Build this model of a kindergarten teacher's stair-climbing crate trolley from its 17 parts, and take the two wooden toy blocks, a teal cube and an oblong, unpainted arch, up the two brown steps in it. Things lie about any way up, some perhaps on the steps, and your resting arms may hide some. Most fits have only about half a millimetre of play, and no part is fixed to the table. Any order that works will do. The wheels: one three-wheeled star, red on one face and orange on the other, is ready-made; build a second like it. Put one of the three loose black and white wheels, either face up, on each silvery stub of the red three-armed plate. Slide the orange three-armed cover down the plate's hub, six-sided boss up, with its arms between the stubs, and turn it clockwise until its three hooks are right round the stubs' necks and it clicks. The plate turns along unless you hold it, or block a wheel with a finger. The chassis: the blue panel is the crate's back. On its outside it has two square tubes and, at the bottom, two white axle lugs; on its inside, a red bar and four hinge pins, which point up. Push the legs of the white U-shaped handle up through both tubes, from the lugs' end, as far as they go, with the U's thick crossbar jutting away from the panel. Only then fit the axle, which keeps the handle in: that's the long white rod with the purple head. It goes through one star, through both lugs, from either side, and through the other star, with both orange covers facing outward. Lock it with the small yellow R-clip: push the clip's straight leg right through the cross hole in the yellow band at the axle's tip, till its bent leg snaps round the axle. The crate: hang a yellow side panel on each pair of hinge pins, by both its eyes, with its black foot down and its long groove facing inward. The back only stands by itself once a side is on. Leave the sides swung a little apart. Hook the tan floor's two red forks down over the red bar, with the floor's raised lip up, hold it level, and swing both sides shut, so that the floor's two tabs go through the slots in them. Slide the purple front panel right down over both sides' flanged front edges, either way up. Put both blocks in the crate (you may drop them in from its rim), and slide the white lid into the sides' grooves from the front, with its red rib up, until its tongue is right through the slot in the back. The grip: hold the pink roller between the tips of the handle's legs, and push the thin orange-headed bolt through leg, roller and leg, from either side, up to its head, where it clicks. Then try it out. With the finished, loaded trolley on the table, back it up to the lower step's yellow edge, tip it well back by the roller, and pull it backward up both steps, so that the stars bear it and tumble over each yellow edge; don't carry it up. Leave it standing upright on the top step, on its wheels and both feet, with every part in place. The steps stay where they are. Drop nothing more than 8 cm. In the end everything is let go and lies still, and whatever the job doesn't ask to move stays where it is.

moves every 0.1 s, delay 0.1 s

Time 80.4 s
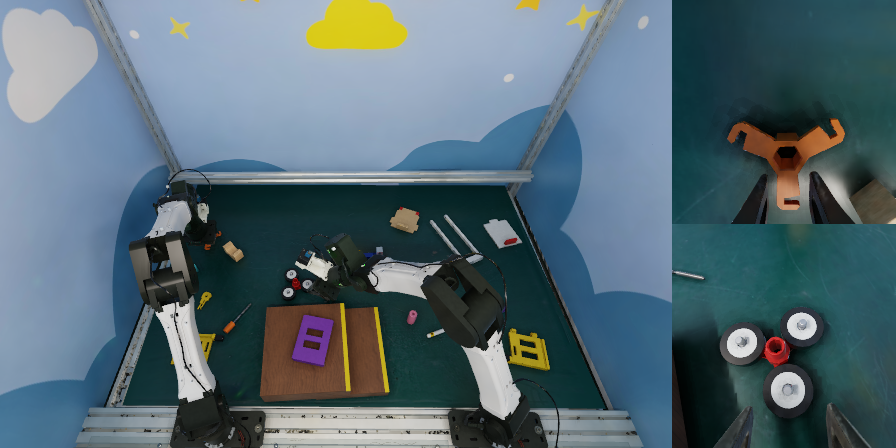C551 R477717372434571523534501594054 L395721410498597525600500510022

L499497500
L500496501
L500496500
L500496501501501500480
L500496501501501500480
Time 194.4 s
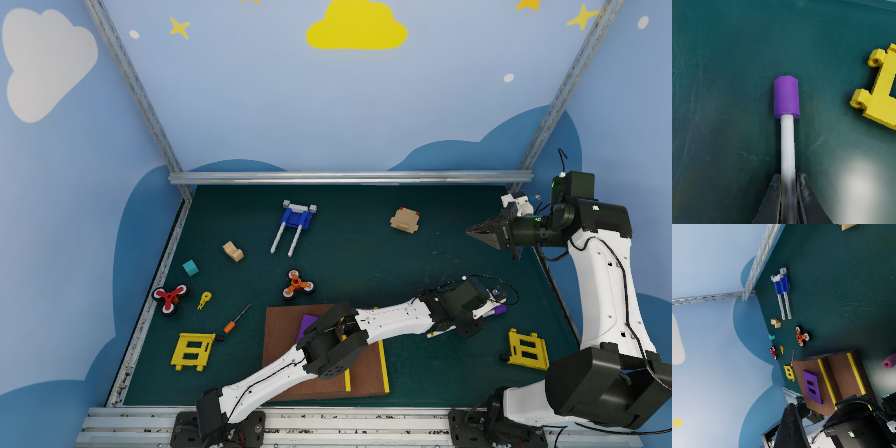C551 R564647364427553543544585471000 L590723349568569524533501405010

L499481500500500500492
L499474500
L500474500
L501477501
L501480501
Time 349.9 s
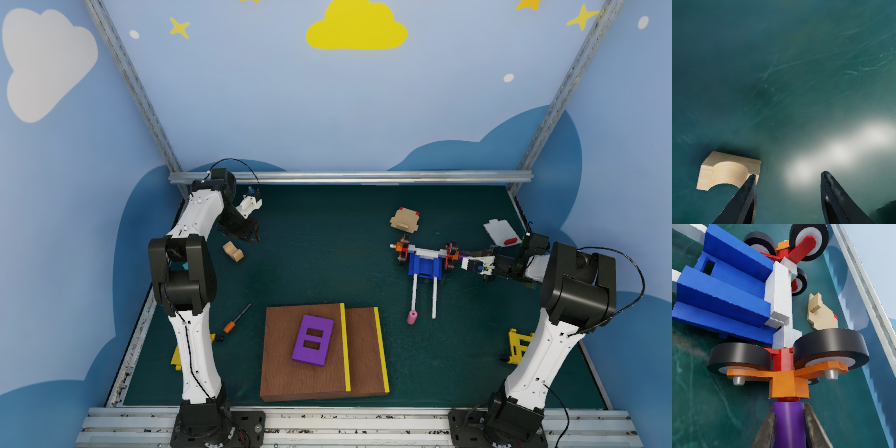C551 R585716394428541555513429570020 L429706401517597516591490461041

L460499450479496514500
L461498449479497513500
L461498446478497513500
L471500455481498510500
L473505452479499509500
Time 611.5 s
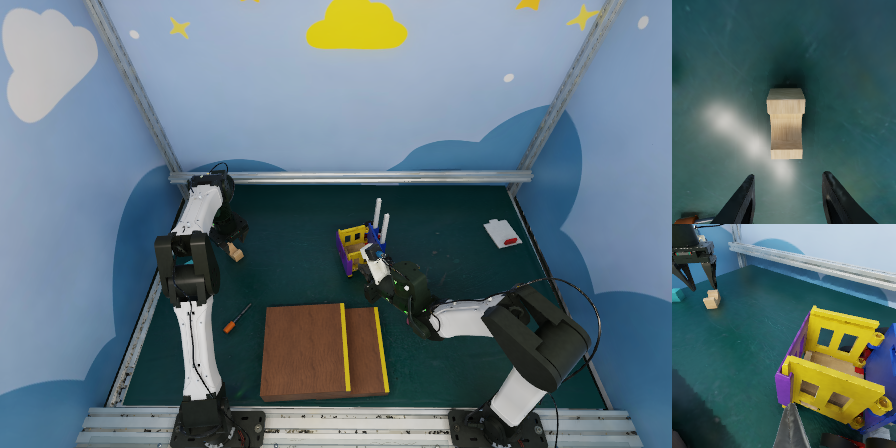C551 R509697373439533572577500564000 L420710399500600500566500575046

hold
L501506500
L502513500501500501500
L502519500
L502520501
L502513505504500501500
L501510506504500501500
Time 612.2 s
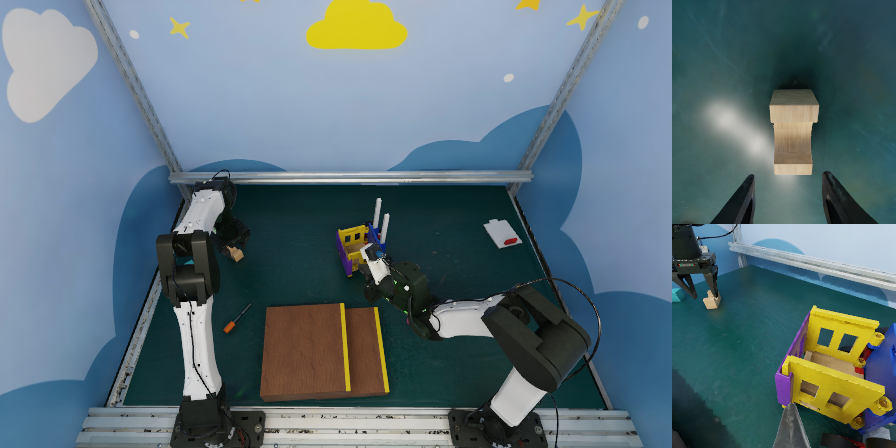C551 R509697373439533572577500564000 L420716398500600498566501575046

L502509505503500501500
L502507505503500501500
L502508504
L502511502
L502509501
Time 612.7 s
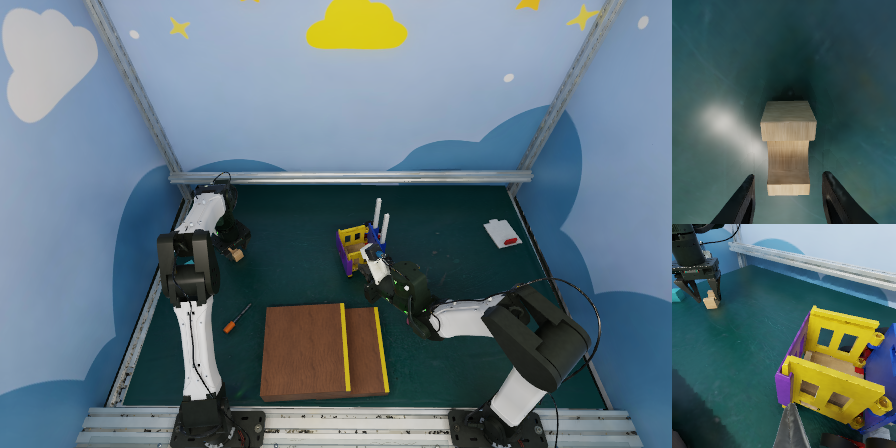C551 R509697373439533572577500564000 L420719399500600500566500575046

L502507501
L502505501
L502504501
L502504501
L502504500
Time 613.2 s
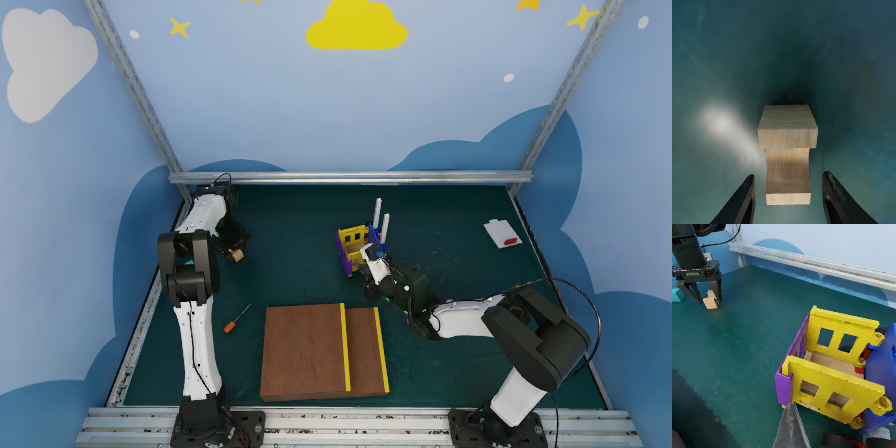C551 R509697373439533572577500564000 L420720399500600501566499575046

L502503500
hold
hold
hold
L500499500500500501486
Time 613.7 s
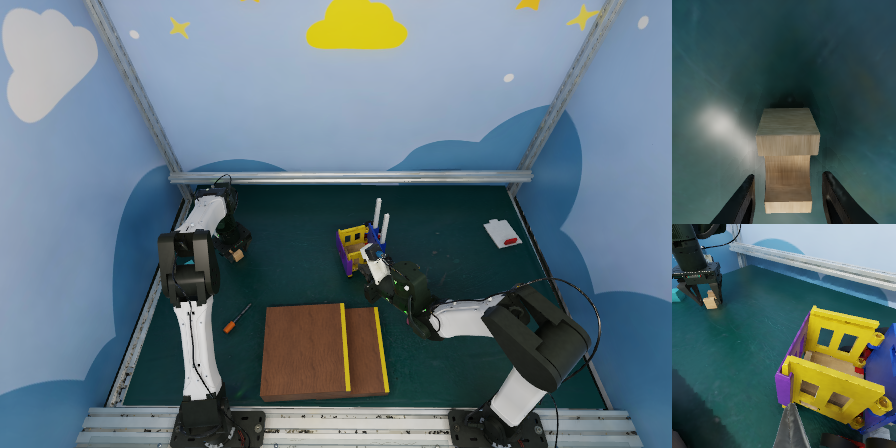C551 R509697373439533572577500564000 L420721399500600501566499575046

L500499500500500501486
L500499500500500500492
hold
hold
hold
L501500499500500500469
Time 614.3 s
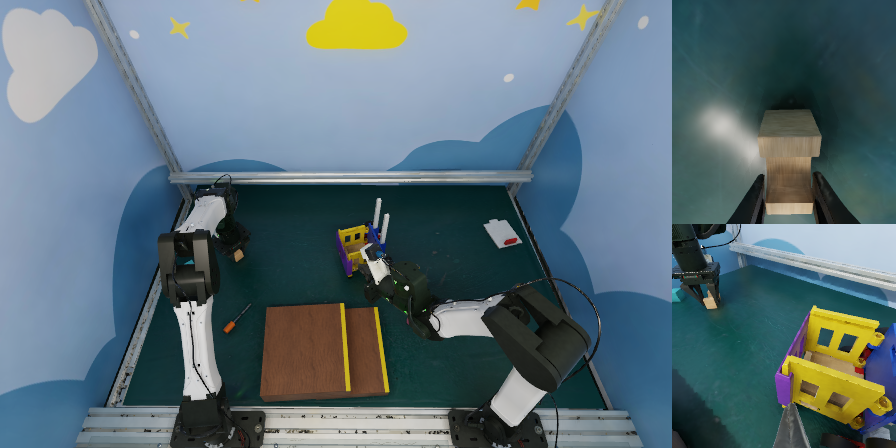C551 R509697373439533572577500564000 L420721399499600501566500575032

L501500498499500499469
L501494498499500499473
L501487498499500499473
L501480498499500499473
L501473500
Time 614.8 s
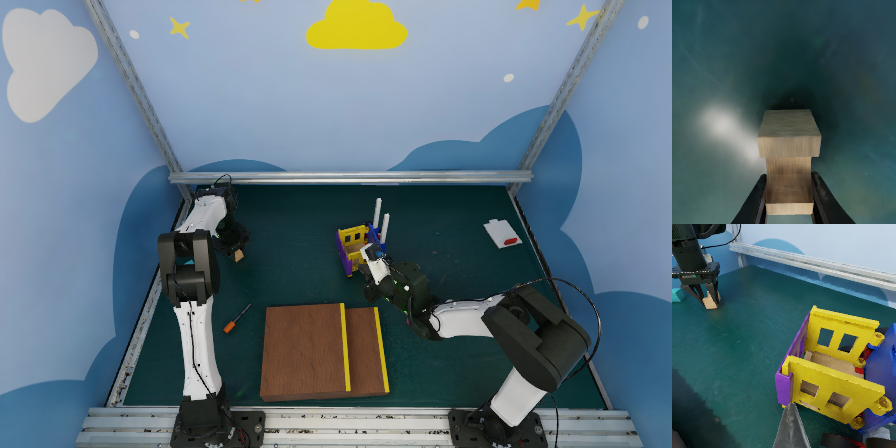C551 R509697373439533572577500564000 L420720398499600500566501575028

L501478501
L501485499
L502491497
L502492498
L501492499
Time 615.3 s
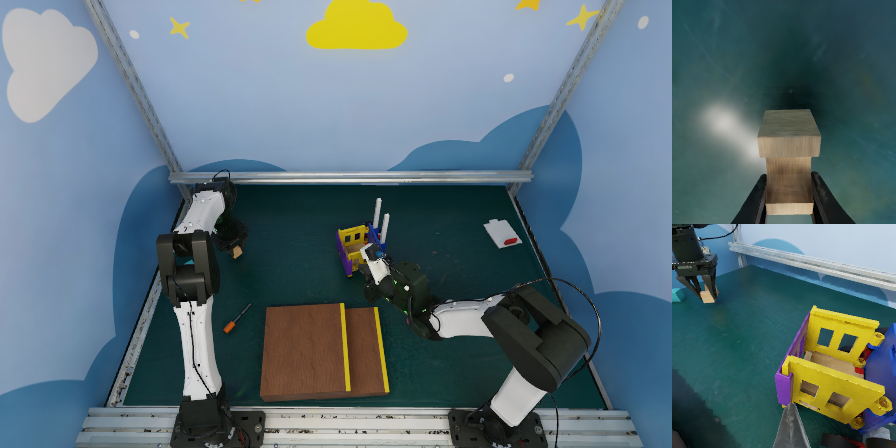C551 R509697373439533572577500564000 L420716398499600499566501575028

L501492500
L501492501
L501492502
L501494502
L501495502
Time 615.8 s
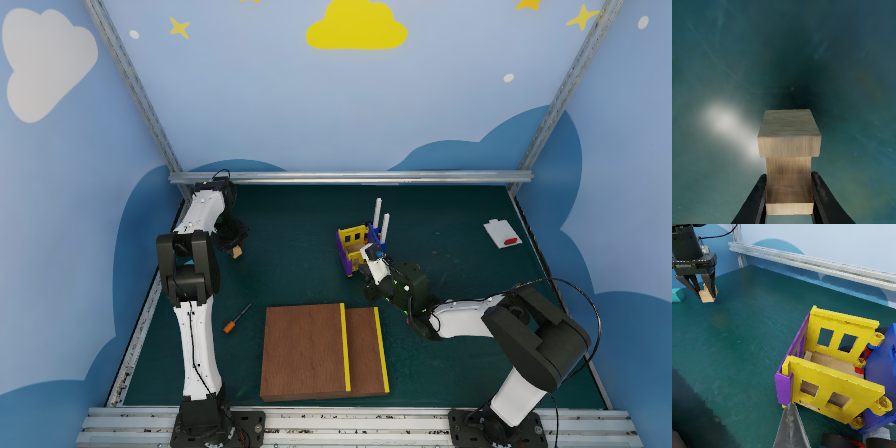C551 R509697373439533572577500564000 L420716398499600499566501575028

L500496501
L500496501
L500497501
hold
hold
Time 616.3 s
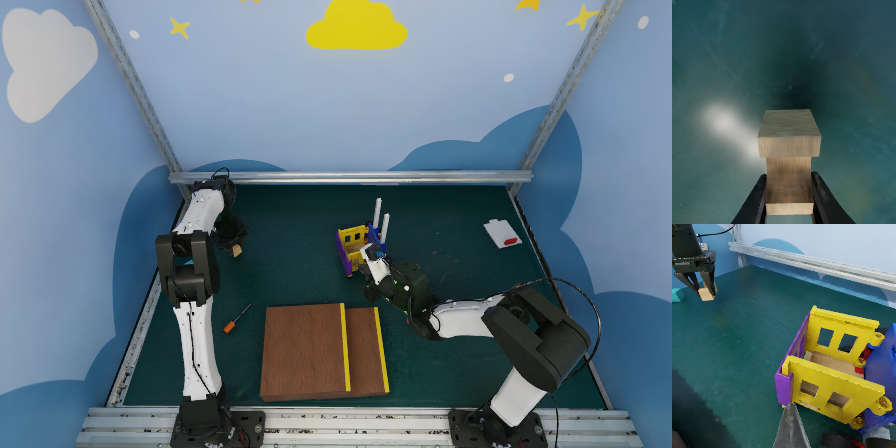C551 R509697373439533572577500564000 L420714399499600500566500575028

hold
hold
L503492500500504500490
L506482500500509500490
L511479500500516500490
L514482498499521500490
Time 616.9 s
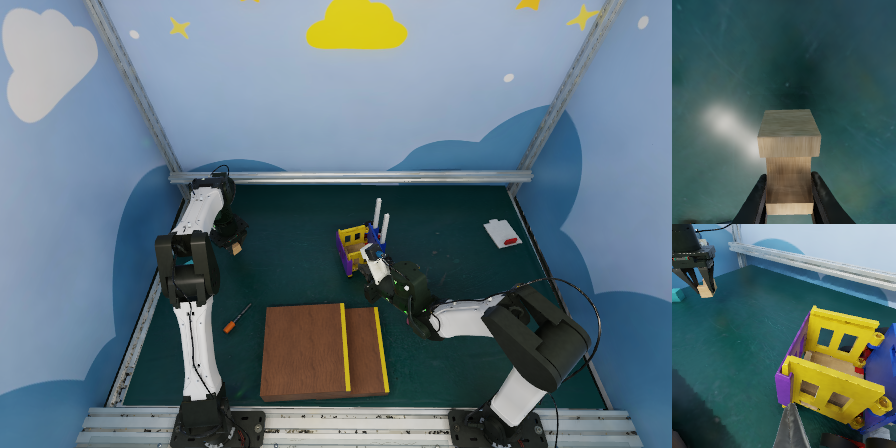C551 R509697373439533572577500564000 L421710400499600502570499572028

L517488495497526500490
L517492494497528500490
L517494495497529500490
L516497495498530500490
L516497496498530500490
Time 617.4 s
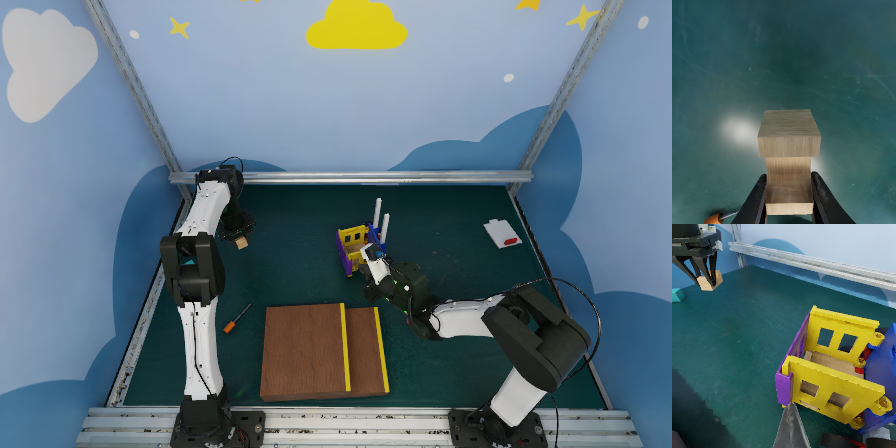C551 R509697373439533572577500564000 L427705399500600501586500550028

L516498496499531500490
L516497496499531500490
L517497497500531500490
L516497497500530500490
L516498497500530500490
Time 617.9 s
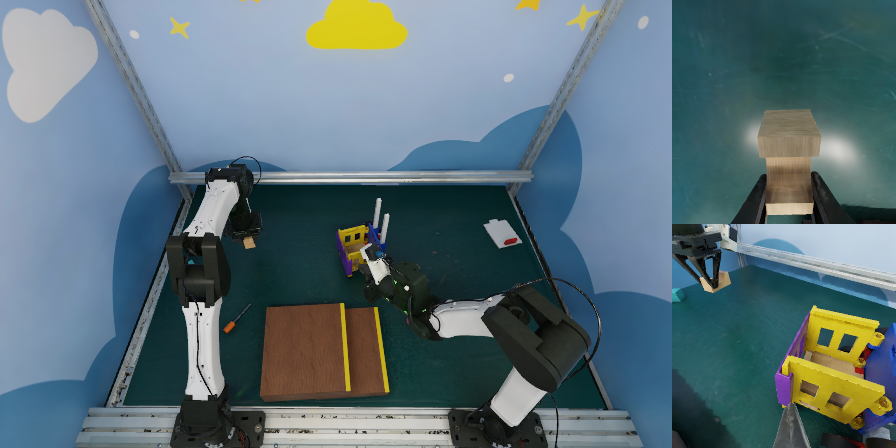C551 R509697373439533572577500564000 L433704398500600500598500518028

L516500496499530500490
L516501495499531500490
L516501495499531500490
L516501495499531500490
L516502494499531500490
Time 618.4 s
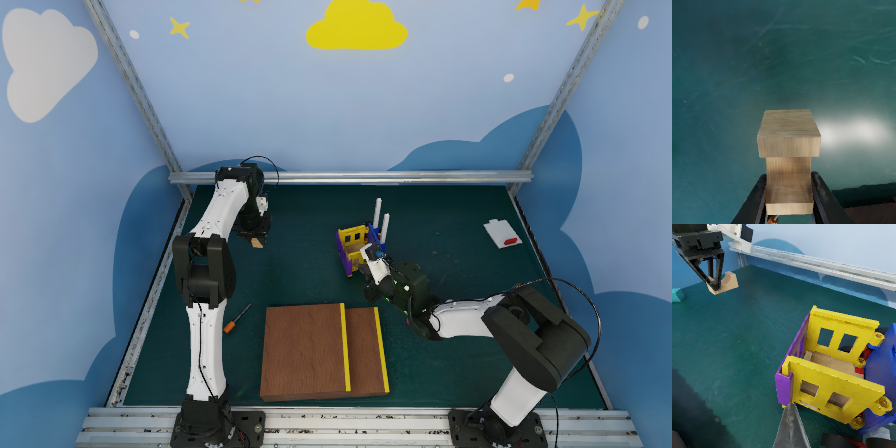C551 R509697373439533572577500564000 L439703397500600501599500483028

L516503494499530500490
L516504493499530500490
L516505494499530500490
L516505495499531500490
L516505496499531499490
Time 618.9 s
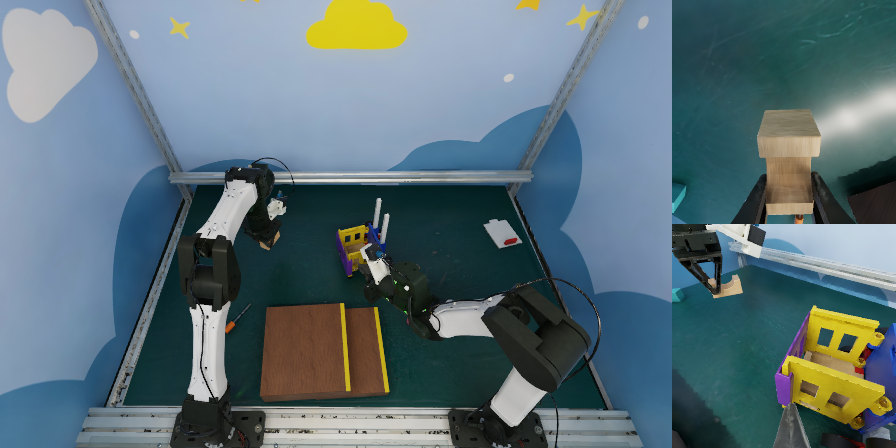C551 R509697373439533572577500564000 L446702395500600500585500448028

L516506495499531499490
L516506495499531499490
L516506494500531500490
L517506494500531499490
L517506495500530499490
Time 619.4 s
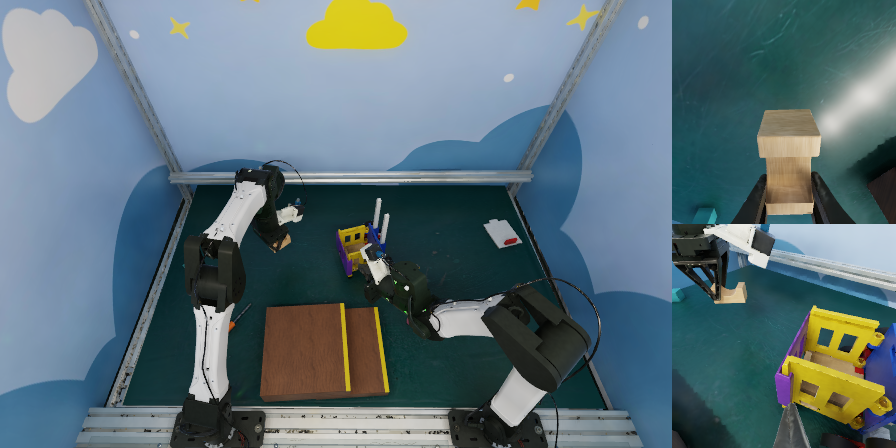C551 R509697373439533572577500564000 L451702393500600499565499424028

L517506497501530499490
L516507497501530499490
L516507496501531499490
L517507497501531499490
L517507497501531499490
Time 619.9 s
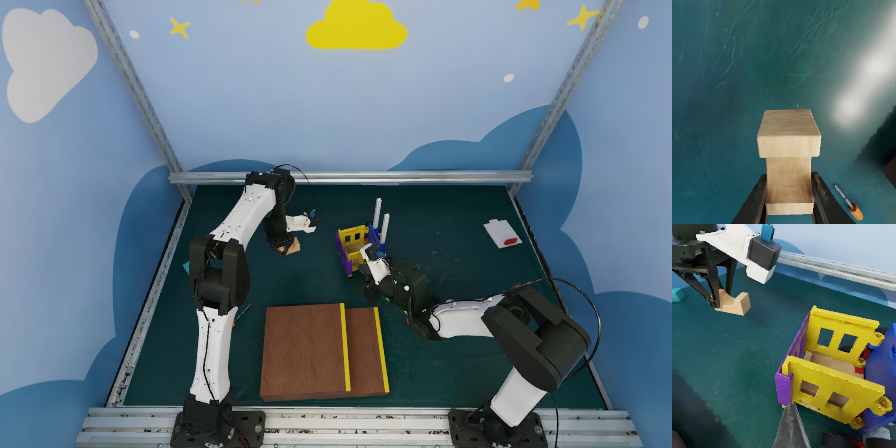C551 R509697373439533572577500564000 L457703391500600499532499405028

L517509496500531499490
L516509495500530499490
L516510495500530499490
L516511495500530498490
L516512495501531498490
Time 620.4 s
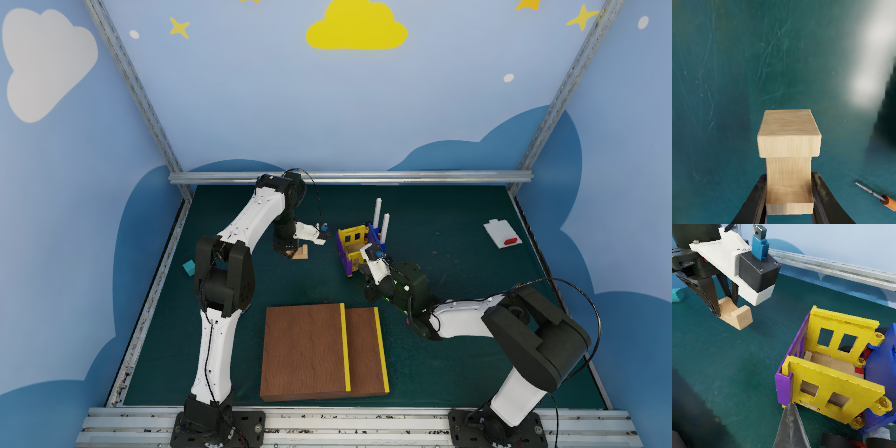C551 R509697373439533572577500564000 L463704389500600499498499400028

L517513495501531498490
L517515494501531498490
L518517495501531498490
L515524496500526498490
L512528497500520498490
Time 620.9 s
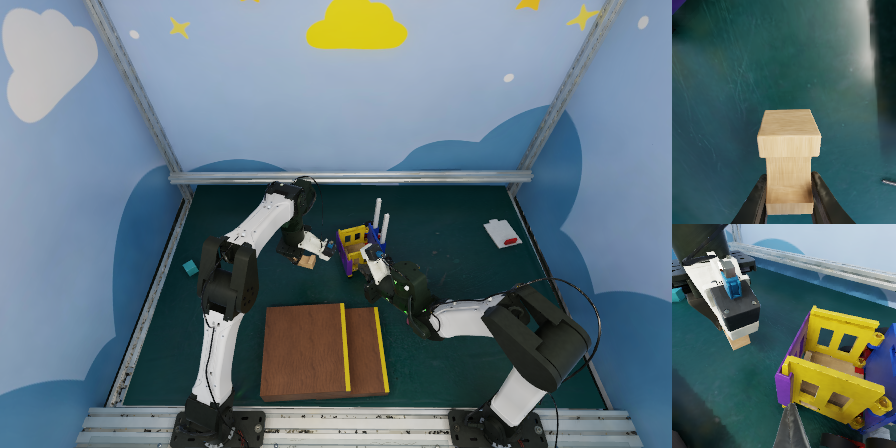C551 R509697373439533572577500564000 L468708386500600499464499407028

L509529499500515498490
L506526499500511498490
L506523501500508498490
L505522500500506498490
L505521500499504498490
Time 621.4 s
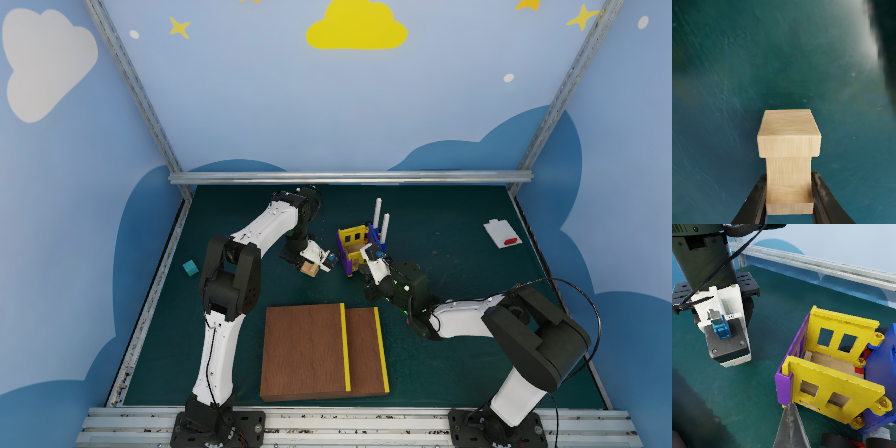C551 R509697373439533572577500564000 L469714386501600500454500411028

L504522498499504498490
L504522498498503498490
L503520497498503499490
L504519497498503499490
L503521497497502499490
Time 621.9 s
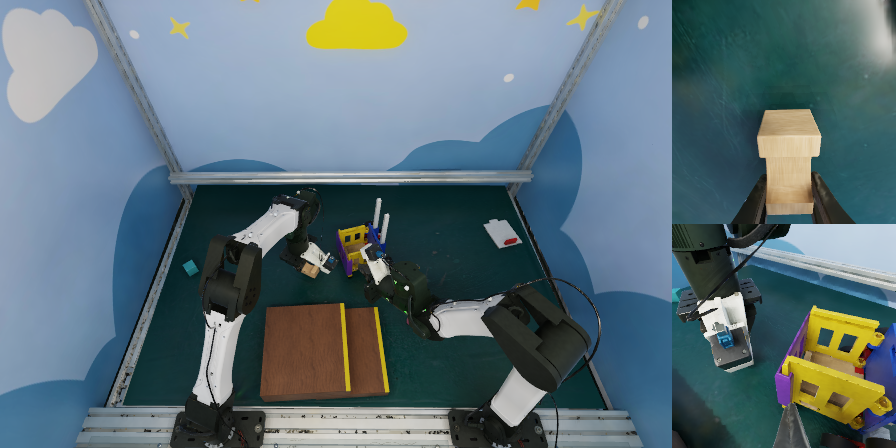C551 R509697373439533572577500564000 L470717387501600502453502412028

L503520495497502499490
L503519495497502499490
L502519495496502499490
L503517495496502499490
L503516495497502499490
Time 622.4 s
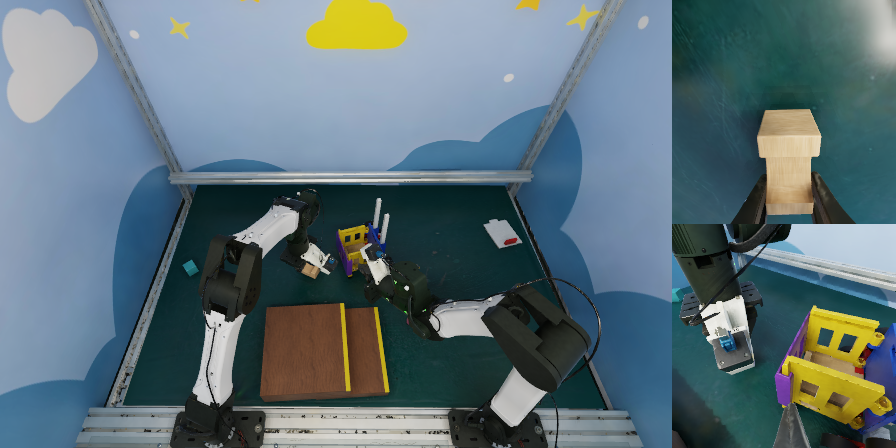C551 R509697373439533572577500564000 L470718387501600502453502412028

L502516496497502499490
L502516495497502500490
L502513497497502500490
L501511497497501500490
L500507498
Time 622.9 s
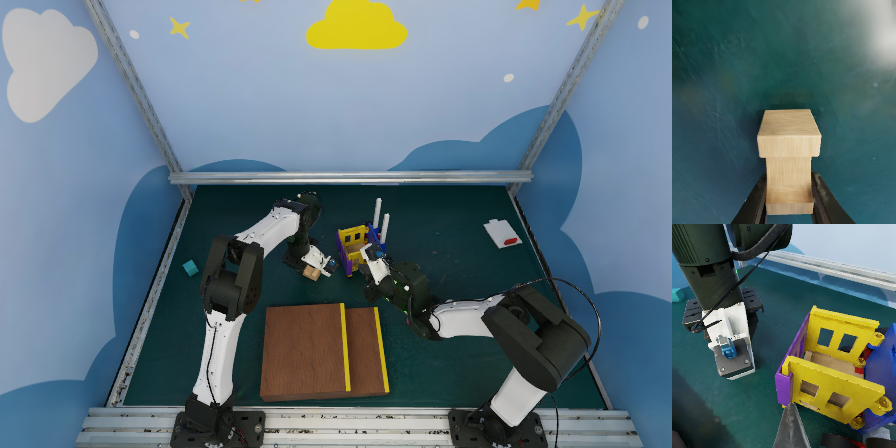C551 R509697373439533572577500564000 L471721386502600500452501412028

L499502499
L499502499
L499502499
L499502499
L499502499
L499502499
L499502499
L500502499
L500502499
L500502499
L500502499500500500521
L500502499500500500521
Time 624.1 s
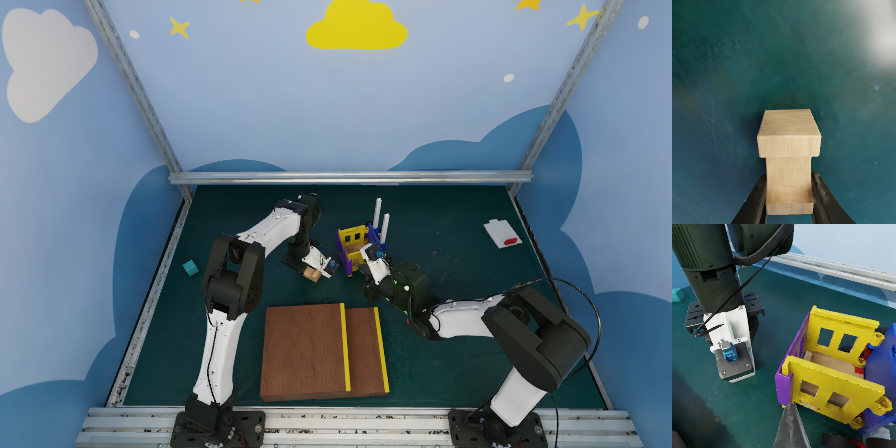C551 R509697373439533572577500564000 L471721386502600499451501413029

L500502499500500500518
L499496501
L499494502
L499494502
L499490503
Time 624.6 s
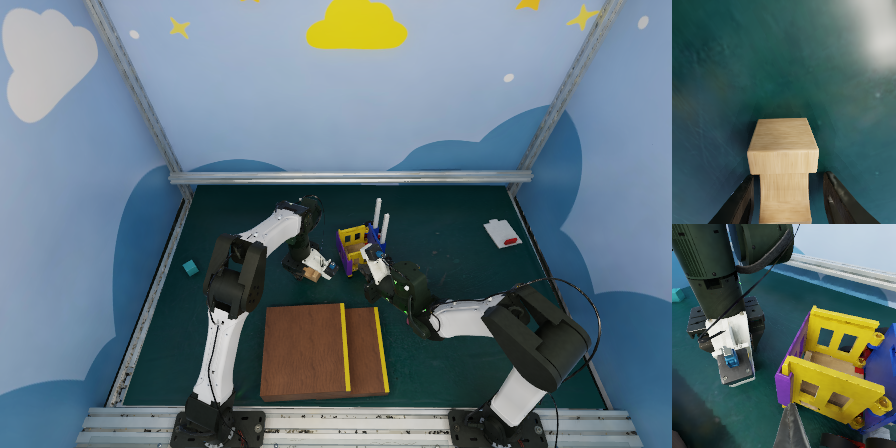C551 R509697373439533572577500564000 L471723385502600497451499413048

L500486503
L499482503
L498477504
L498470505
L499464505
L499468504
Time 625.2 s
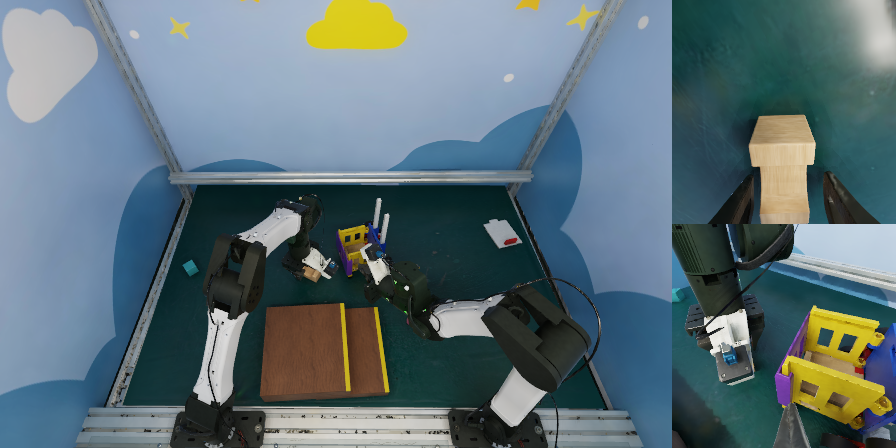C551 R509697373439533572577500564000 L471722385502600497451499413048

L498474502
L498478501
L499479503
L499479504503500500500
L499479504504500500500
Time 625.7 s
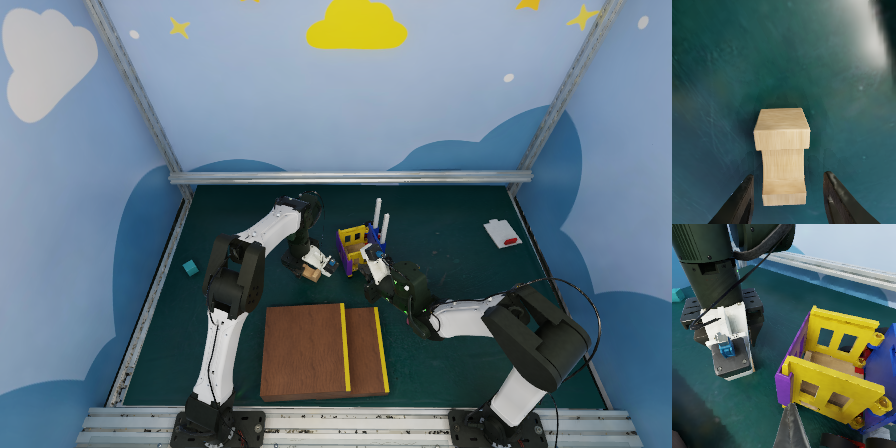C551 R509697373439533572577500564000 L471719385502600496451497413048

L499481505504500500500
L499487503
L498495502
L498502501
L498504500
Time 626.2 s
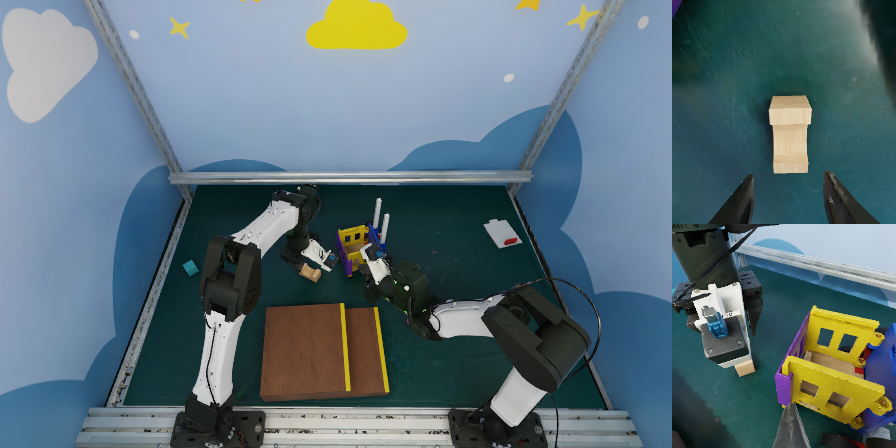C551 R509697373439533572577500564000 L471713386503600500451501413048

L499504500
L499504500
L500504500
L500504500
L500503500
L500503500
L500503500
L500503500
L496491499499499500500
L491479499500498500500
L481469497500495500500
